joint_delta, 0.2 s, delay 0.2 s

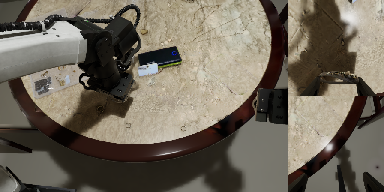R joints 14 63 44 -42 7 12, 262 -266 123, 48 -1 -88, 0 -100 1, 89. L joints -32 107 74 -54 -2 -14, 300 131 52, 6 -1 -100, -31 -95 -1, 57. Camera 42 -13 568, 44 11 -89, 10 -99 -7

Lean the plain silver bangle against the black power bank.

R500500500500500500501 L407483489677357293496
